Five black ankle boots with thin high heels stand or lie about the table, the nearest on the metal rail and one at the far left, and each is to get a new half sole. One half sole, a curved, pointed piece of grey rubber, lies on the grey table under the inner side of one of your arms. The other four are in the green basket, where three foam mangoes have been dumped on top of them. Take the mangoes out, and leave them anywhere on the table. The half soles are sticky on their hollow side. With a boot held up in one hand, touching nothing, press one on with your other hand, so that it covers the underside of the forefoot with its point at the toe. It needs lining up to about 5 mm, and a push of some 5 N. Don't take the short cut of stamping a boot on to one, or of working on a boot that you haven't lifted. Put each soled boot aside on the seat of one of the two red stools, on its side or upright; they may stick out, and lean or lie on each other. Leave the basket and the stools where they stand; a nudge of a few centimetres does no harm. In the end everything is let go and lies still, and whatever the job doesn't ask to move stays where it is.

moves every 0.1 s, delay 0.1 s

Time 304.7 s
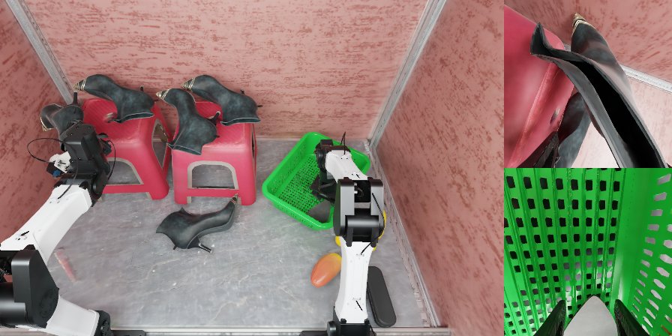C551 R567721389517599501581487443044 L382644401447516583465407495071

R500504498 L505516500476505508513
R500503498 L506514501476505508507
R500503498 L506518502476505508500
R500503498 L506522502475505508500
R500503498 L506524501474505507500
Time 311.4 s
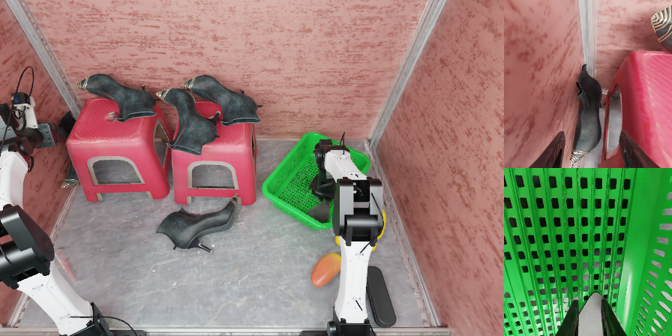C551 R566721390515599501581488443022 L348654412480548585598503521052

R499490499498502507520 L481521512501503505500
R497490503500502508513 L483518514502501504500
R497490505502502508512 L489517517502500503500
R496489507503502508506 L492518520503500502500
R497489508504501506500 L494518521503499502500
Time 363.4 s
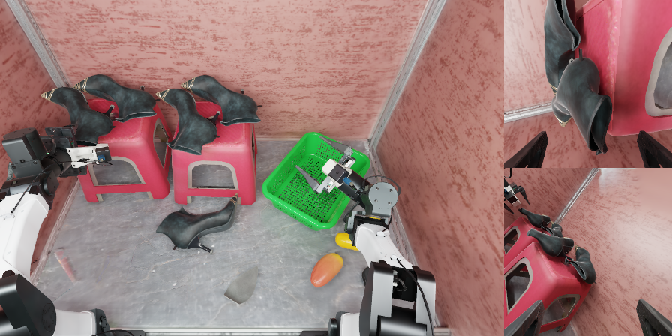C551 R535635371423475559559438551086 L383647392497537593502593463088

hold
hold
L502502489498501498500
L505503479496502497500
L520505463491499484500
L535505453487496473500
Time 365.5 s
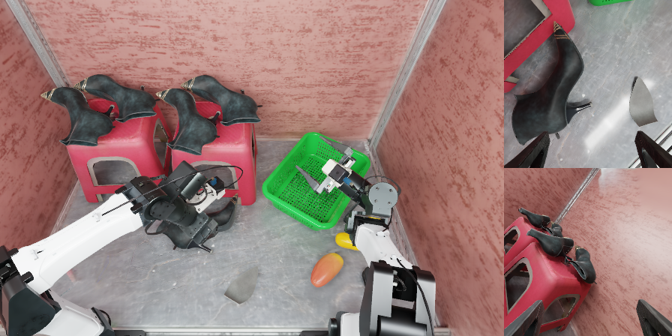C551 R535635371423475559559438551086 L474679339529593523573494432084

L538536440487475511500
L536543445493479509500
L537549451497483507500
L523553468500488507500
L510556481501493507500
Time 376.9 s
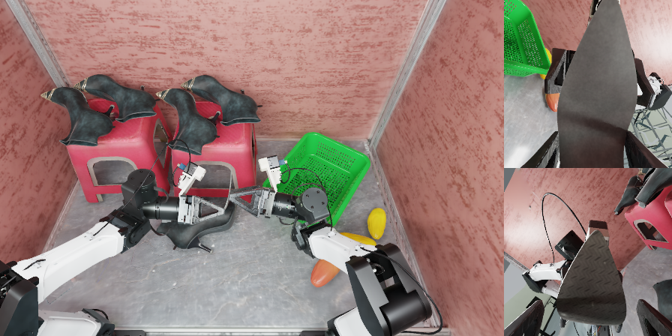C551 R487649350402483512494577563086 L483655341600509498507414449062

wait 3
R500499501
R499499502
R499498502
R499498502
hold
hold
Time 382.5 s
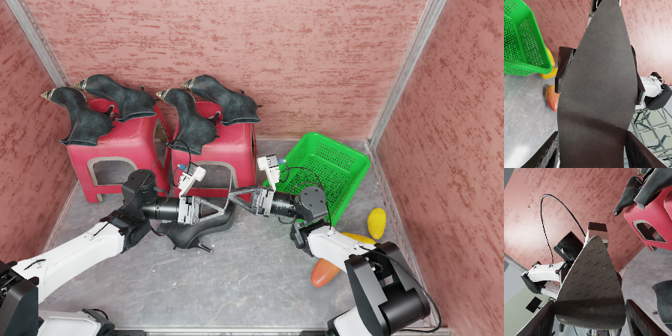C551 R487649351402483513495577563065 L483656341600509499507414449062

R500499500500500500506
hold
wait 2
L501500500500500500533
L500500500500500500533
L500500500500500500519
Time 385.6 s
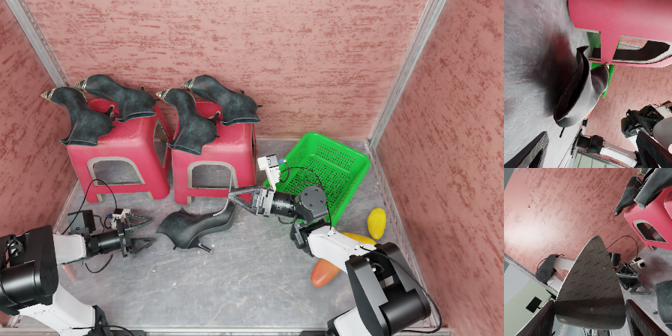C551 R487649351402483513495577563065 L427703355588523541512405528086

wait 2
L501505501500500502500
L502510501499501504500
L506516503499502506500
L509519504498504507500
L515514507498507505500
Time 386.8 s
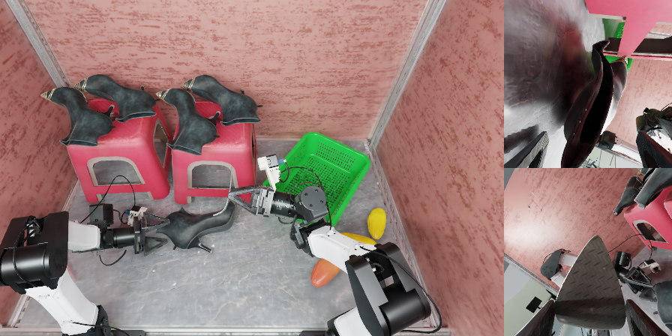C551 R487649351402483513495577563065 L437710358591530527523406527086

L521501506499509500500
L518500505499508500500
L513500504499506500500
L509500503499504500500
L505500501498502500460
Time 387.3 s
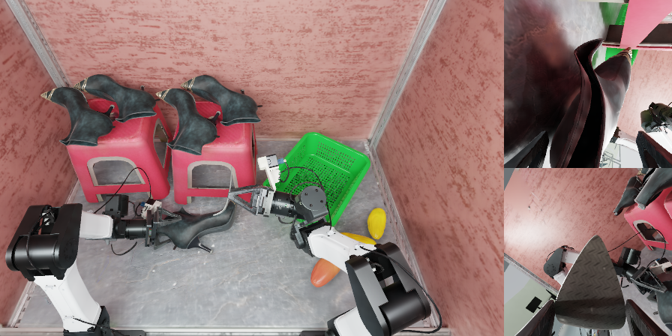C551 R487649351402483513495577563065 L444711360593531518526406524086

L503500500498501500460
L501499500499501500460
L501499501499501500460
L501499500499501500460
L501499500499500500460
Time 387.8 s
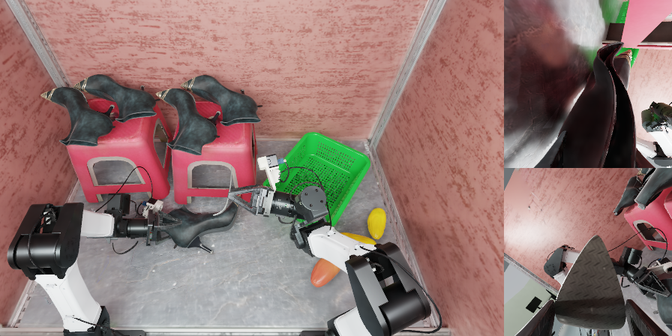C551 R487649351402483513495577563065 L444711360594531517526406524047

hold
hold
hold
hold
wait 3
R507495501501502501500 L501494497497500500490
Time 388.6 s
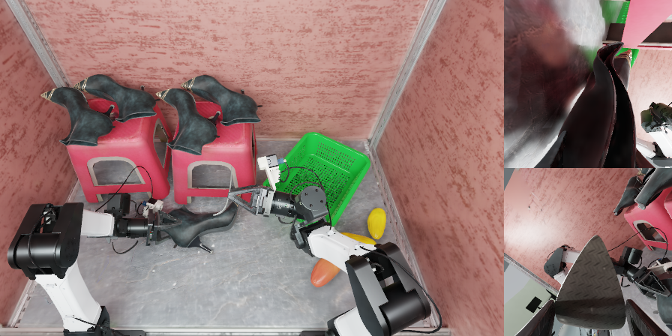C551 R487649351402483513495577563065 L444711360594531517526407524047

R513490502501503502500 L501489494494500499490
R526479501503507503500 L501474492492500499490
R537468499505509504500 L501460491491500498490
R544461492508511505500 L501443486485498495490
R544465489507511504500 L501430483479496491490
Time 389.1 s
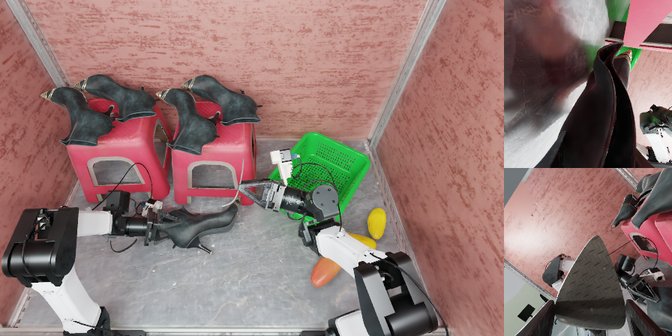C551 R495642353404479520498574568065 L445706359592535515529410533047

R538476488504510503500 L502421481478495490490
R533484489503509502500 L502418479478495489490
R523493491500506501500 L503418480483495490490
R516499493499504501500 L504417480487495491490
R507504495497501501500 L505417483495496493490
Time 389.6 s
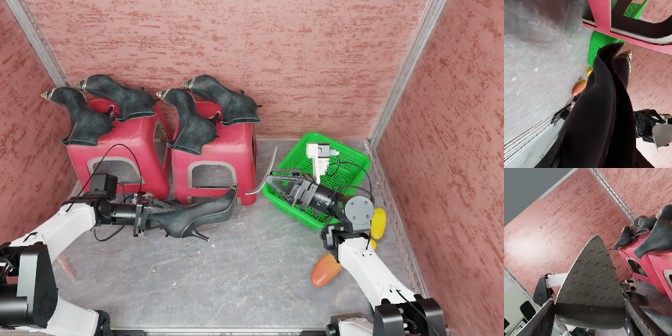C551 R509629350409471531506564577065 L445680354592535516522418552047

R503507497496500500500 L505416486502496495490
R501507497497500500500 L507415492515499498490
R501507497 L508415496525501501490
R502507497 L512420499535506502490
R502507497 L515426500541510502490
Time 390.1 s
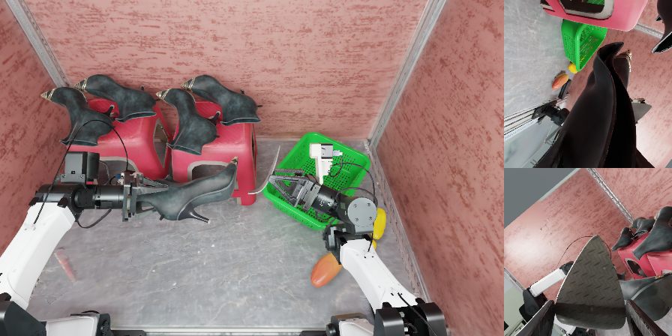C551 R510629349409471531506565576065 L448651352591534523521412543047

R501505497 L517438499543513502490
R501503498 L519445499544515502490
L518455500540515500490
L517462501535514499490
L512470501527511498490
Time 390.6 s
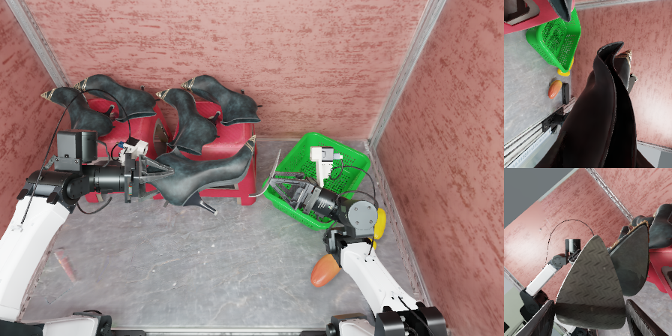C551 R511630348410472532506566575065 L456634351594528521529404501047

L509473500522509498490
L505475499518506497490
L502476499516505496490
L501478499514504496490
L500478499514504496490
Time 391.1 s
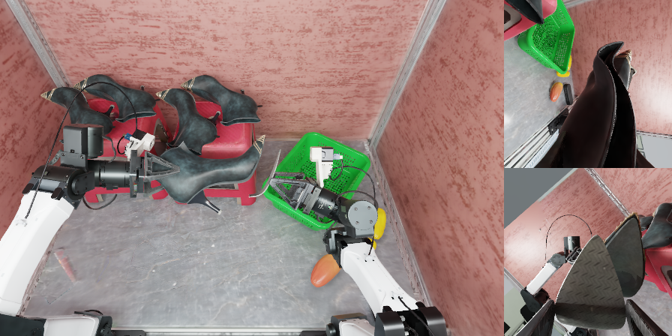C551 R511630348410472532506566575065 L458632351594528519530405492047

L500479499513504496490
L500479499513504496490
L501480498512504496490
L501482497509504497490
L500488497506502498490
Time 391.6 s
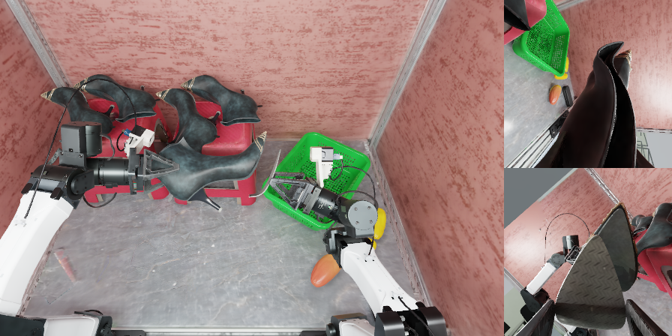C551 R511630348410472532506566575065 L459629352595525518528405484047

L500493498503501499490
hold
L499502500
L498502500
L499502500
L499502500
L499502500
L499502500
L499503500
L499503500
L500503500
L500503501
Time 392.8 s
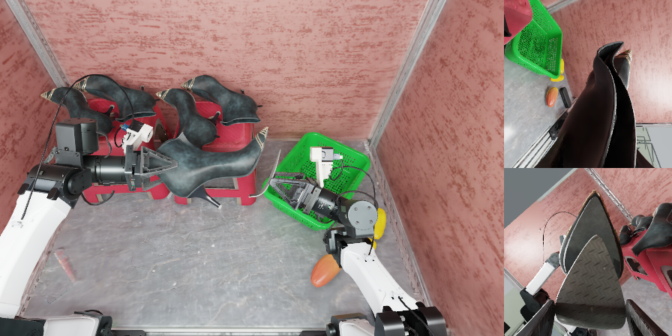C551 R511630348410472532506566575065 L459626351596522518525406479047

L500503501
L500503501
L500503501
L500503501
L500502501
L500502501
L500502501
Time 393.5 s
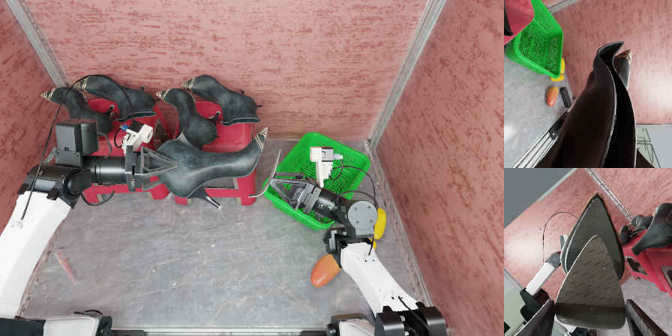C551 R511630348410472532506566575065 L459626351596522518526406479047

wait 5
R500499501500499499500
R499499502500498498500
R500497505500497498500
R500493507500497497500
R501489507502497497500
R500487503503498498500
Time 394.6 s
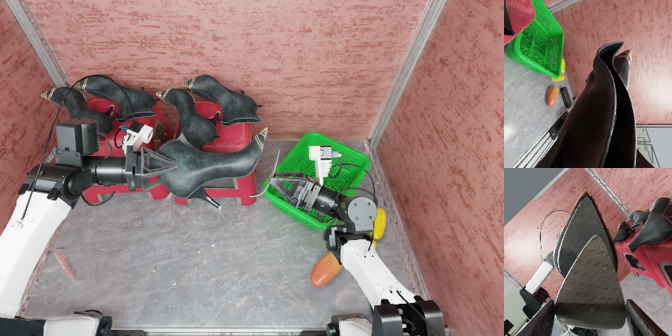C551 R511631350408475531506568573065 L459627351596523518526406480047

R499489504503499499500
R499491506
R500489508502500499500
R501488509
R501489507503500499500
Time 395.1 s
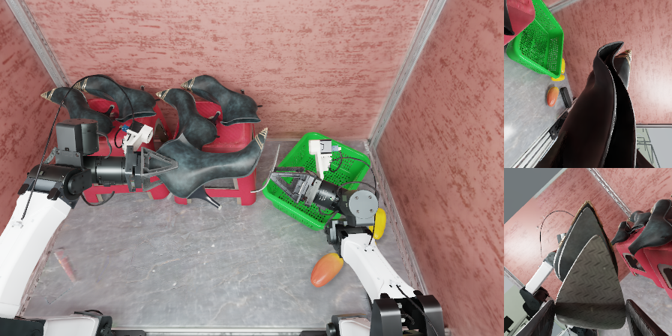C551 R511630352408476530506568573065 L459627351596523518526406480047

R498491506
R495492506
R493490506503501499500
R494490506503502499500
R492490505503502500500
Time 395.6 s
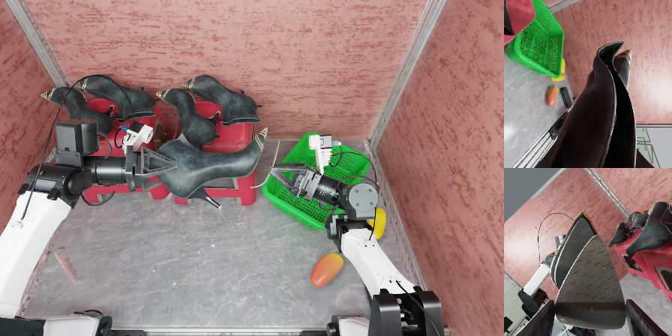C551 R511629354407478530507568573065 L459627351596523518526406480047

R491489505504502501500
R490487504504501501500
R491486504505501501500
R491487505505501501500
R490488505504501501500
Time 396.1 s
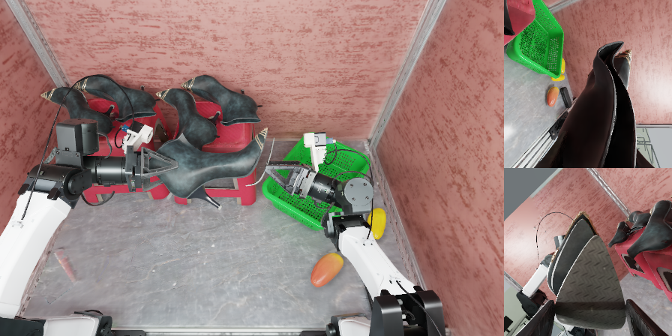C551 R508628355407478530507568573065 L459627351596523518526406480047

R490488505504501501500
R491487504504501501500
R491488503504500500500
R490488502504498500500
R489489500505496499500
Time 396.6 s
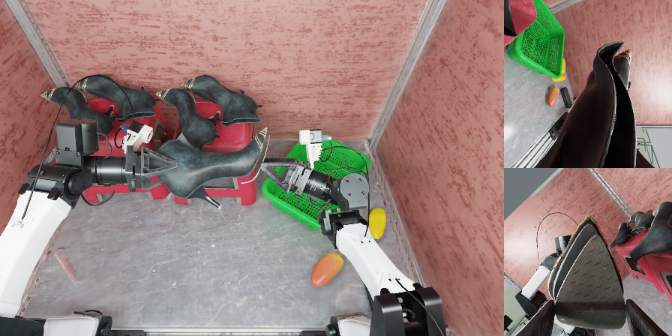C551 R506626356407478529507567574065 L458627351596523518526406480047

R489491499504496499500 L501499498
R488492498504494499500 L501499498
R487492498505493498500 L501499498
R487491498505492498500 L501498498
R486490497506492498500 L502499497
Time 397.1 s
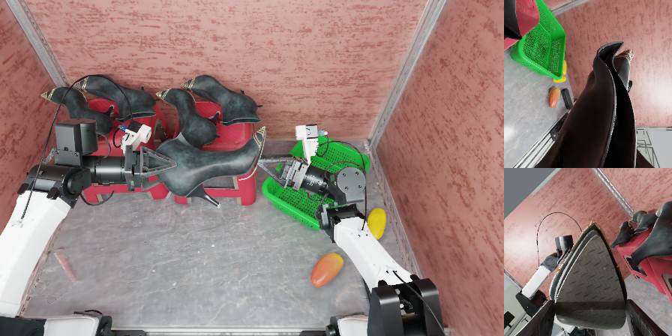C551 R504626358406479526505567574065 L457627352595523520527406481047

R485489495506491498500 L503498496
R485490494506490498500 L503498496
R484489493506490498500 L503498496
R482489490507488498500 L503498496
R482488489507489498500 L503498495
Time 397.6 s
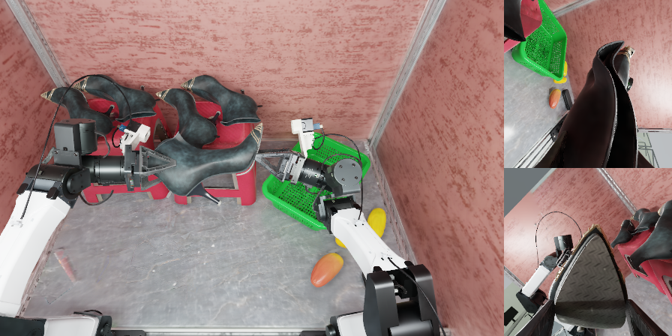C551 R503625361405479523504567574065 L457627353595523521527406482047

R481488488508488497500 L504498495501503499490
R480488487508487497500 L505498494501503499490
R479488486508487497500 L505499493501504499490
R478489485508487497500 L506500492500504500490
R500500500500500500500 L507500492500504500490
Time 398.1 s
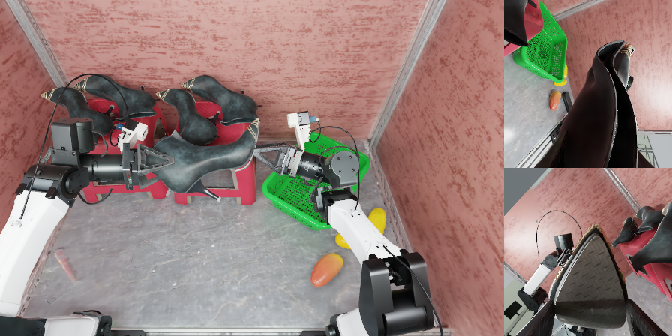C551 R501624364404481519501566575065 L456627354595523523527406481047

R500500500 L507500491500504500490
R499500498 L508501491500505500490
R497499497 L506500492500504500490
R495499497 L504500493500504500490
R494499496 L503500494500503500490
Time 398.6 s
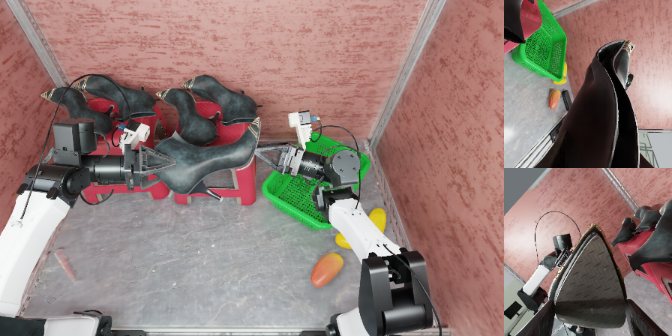C551 R502625365404481520502567574065 L457627353595523521527406481047

R494498496 L503499494501503500490
R494498496 L503499495501503499490
R495498496 L503499495501503499490
R495497496 L503499495
R495497495 L503499495
R496497494502498500500 L503499495
R497497492 L503499495
R498497491 L503499495
R499497489 L503499495
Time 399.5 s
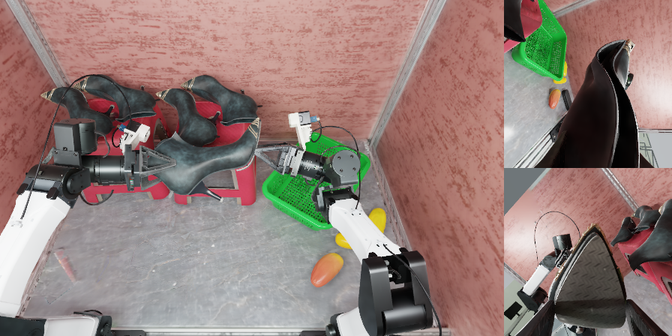C551 R502625365404481520502568574065 L457627353595523521527405482047

R499496488502498500500 L503498495
R499496487502497500500 L502498496
R500496487502497500500 L501498497
R500496488502497500500 L501498498
R500497489502498500500 L500498499
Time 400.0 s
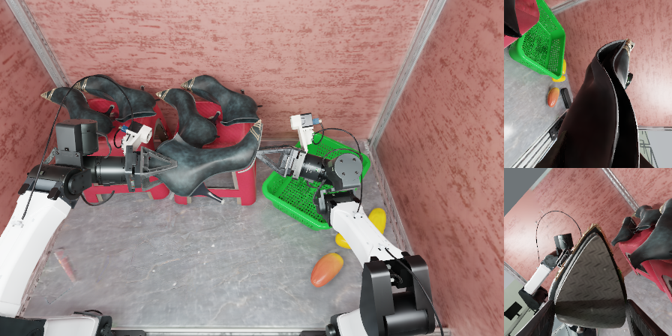C551 R503625363404481520502567574065 L458627352596523519526405482047

R499497490 L500498500
R499497492 L499498500
R499498493 L499498501
R498498494 L499498501
R498498494 L499498501
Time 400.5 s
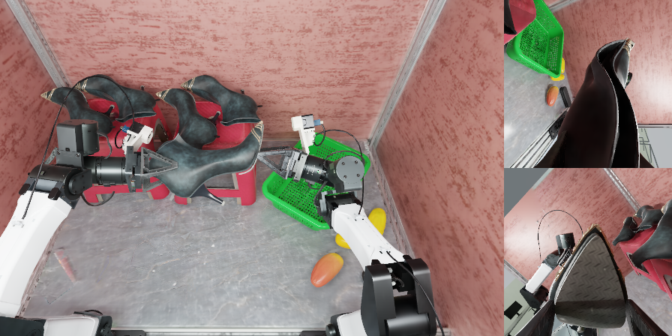C551 R504625362404480520502567574065 L458627351596522517525405481047

R498499495 L499499502
R498499495 L499499502
R498499496 L499499502
R498500496 L498499502
R499500497 L498499502
R499500498 L498499503
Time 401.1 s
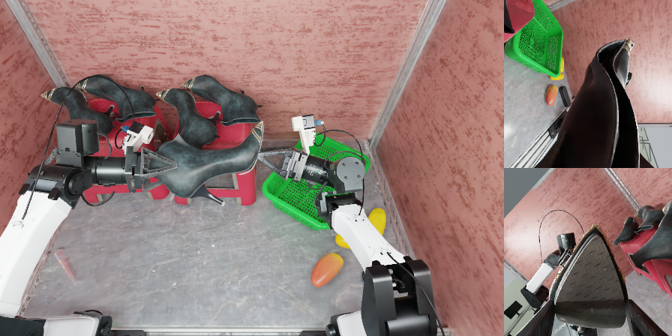C551 R504624361404480520502567575065 L458627351596522517525405480047

R499500498 L499500503
L499500503
L499500503
L499500503
L499500503
L499500503
L499500503
L499500503
L499500503
L499500503
L499500502
R500500498 L499500502
R500500498
R502499497
R503499496
